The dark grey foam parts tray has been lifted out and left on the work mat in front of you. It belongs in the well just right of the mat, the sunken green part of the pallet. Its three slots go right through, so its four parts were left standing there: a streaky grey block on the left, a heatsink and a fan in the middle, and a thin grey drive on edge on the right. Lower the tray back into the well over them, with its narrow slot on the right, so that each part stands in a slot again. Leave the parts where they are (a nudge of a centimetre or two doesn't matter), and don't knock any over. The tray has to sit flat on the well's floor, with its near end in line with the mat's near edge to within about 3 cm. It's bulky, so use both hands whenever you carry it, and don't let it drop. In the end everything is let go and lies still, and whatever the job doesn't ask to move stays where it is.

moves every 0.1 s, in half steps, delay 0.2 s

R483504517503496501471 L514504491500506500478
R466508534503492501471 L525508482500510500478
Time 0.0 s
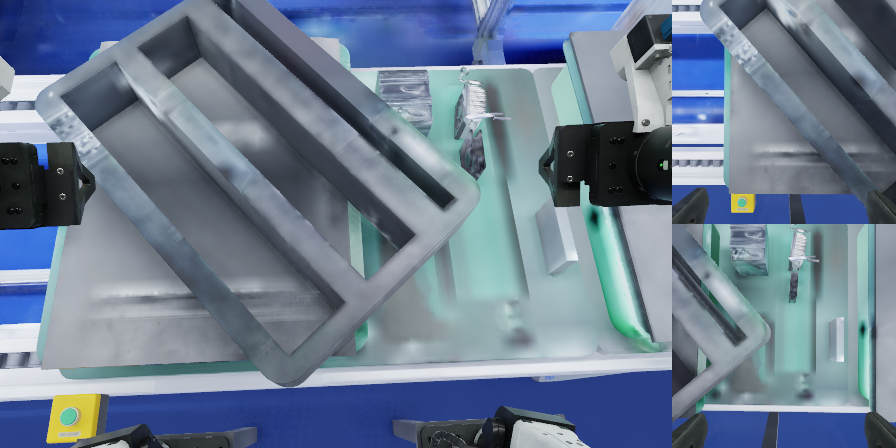C569 R565603307497588548600500505094 L430605300500588547600498503094

R447514552505488502484 L539512473500516500488
R438520564505488502500 L549506467503520503500
R436522569508490504500 L555502464505520502500
R455514555507494502500 L541500474505516502500
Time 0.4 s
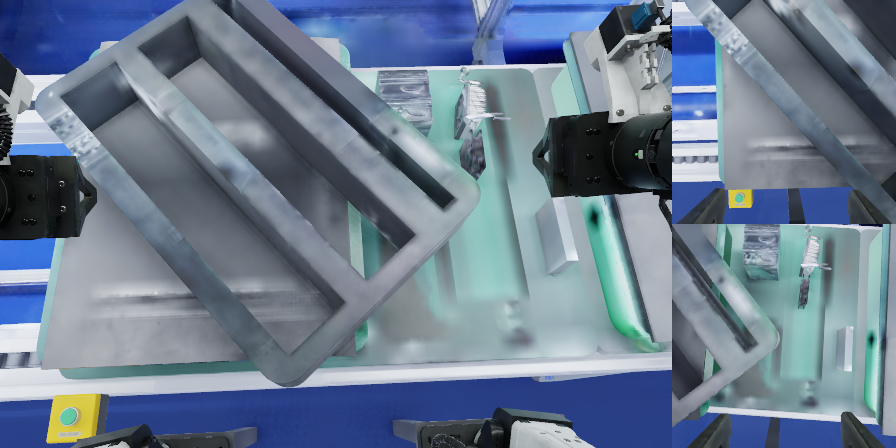C569 R559604311493587548599501512065 L433608298502590544600498500073

R455516555507496502500 L538504475505514502500
R452518559509494501500 L540512474503514503500
R439524566510492503500 L549516471505516502500
R452520554507494502500 L537506480506510500500
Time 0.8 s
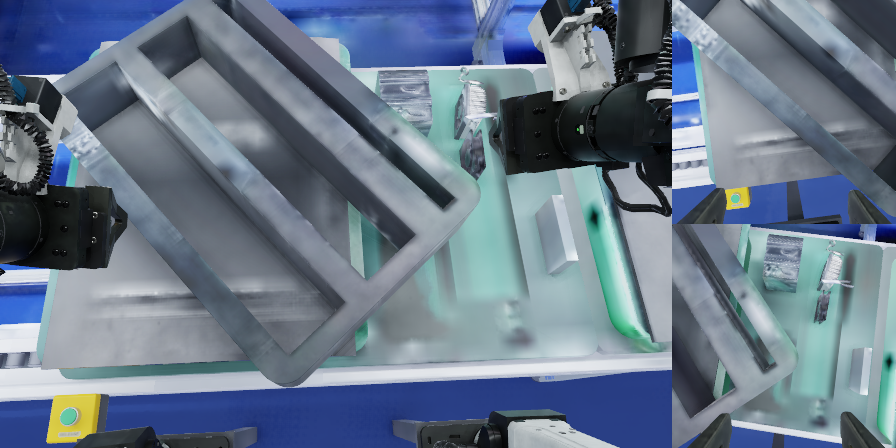C569 R550607319489586549598502519065 L441610293506590543599498489073

R451520557507496502500 L535506480506508500500
R447520558510494503500 L538510481506508500500
R436524563510492503500 L548518475504510500500
R449520553507494502500 L536510482506506500500
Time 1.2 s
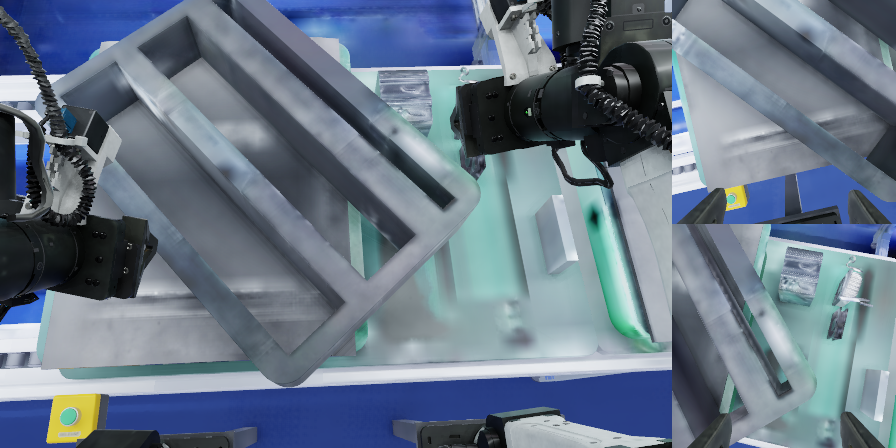C569 R541611327485585550597503525065 L448614289510590541598499480073

R448524554507494502500 L535510485508504499500
R444524555510494503500 L537514484508506499500
R433524561511492502500 L547520478506510500500
R445520553510494503500 L535510485508504499500
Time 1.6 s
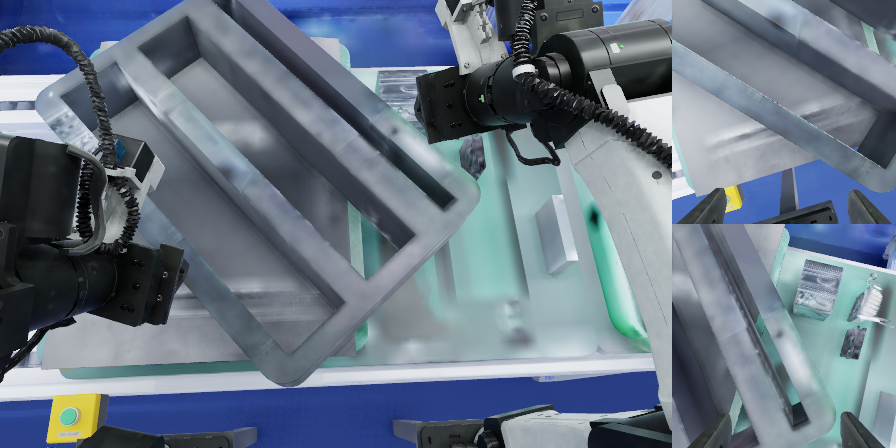C569 R533615334481584550595504530065 L455618284512591540596499472073

R445524553510494503500 L534510489507504497500
R442522556510494503500 L538516488507504497500
R431524562512490504500 L547522482506508498500
R441518554510492503500 L538514488506504498500
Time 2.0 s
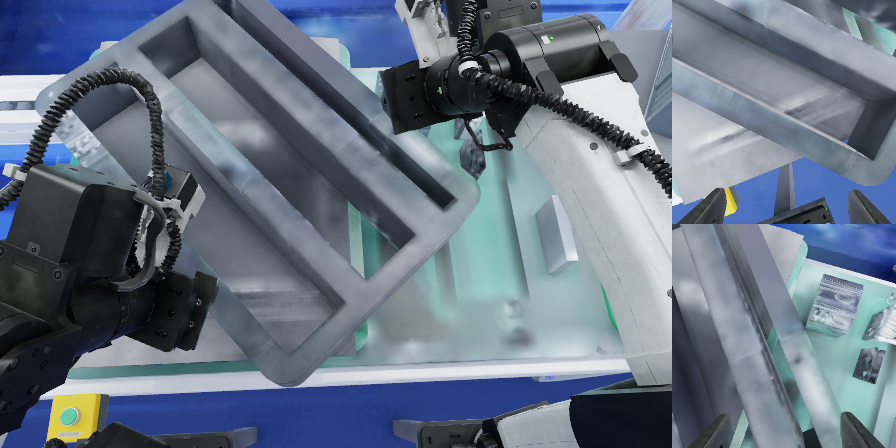C569 R524620341477583551593504536065 L462622281515591538593500464073

R442510556513492506500 L537514490507502497500
R434502559515490507500 L540518492509504496500
R424506565517488506500 L548524486507508497500
R433506555515488505500 L538514492507504495500
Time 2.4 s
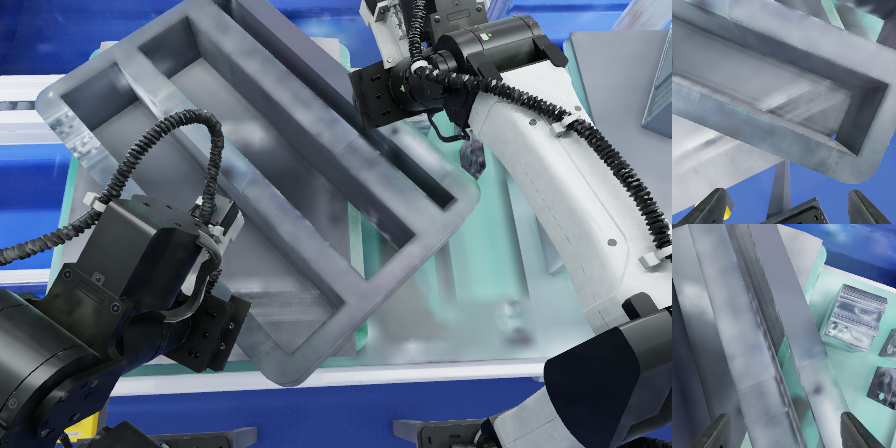C569 R516628347475583550591504540065 L469627277517592536590501457073

R434512552513488506500 L541514495509504495500
R432510553515486507500 L545520494507506495500
R420512560515484507500 L553530489505510496500
R429510550513484506500 L543522495505506496500
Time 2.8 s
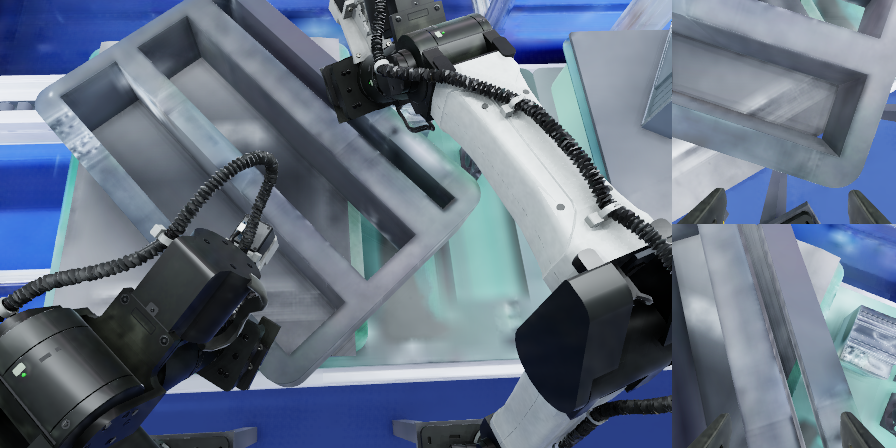C569 R507633353472581551589503545065 L476632273519592535587501450073

R426514547514480508500 L544524498505506496500
R423516546515478507500 L551528498505510496500
R418518550516476509500 L556534496503514497500
R422516542514478508500 L549530499503512497500
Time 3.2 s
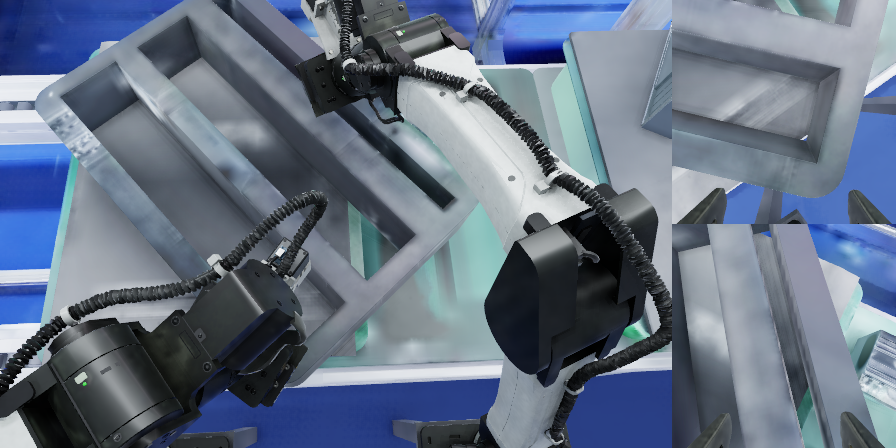C569 R499638360468580551587503550065 L483637270522592533582501443073

R430514535514478508500 L546524504505510496500
R438506530514480508500 L542520503505512496500
R442502528514480508500 L538520505505512496500
R445502525514480508500 L534518504503512497500
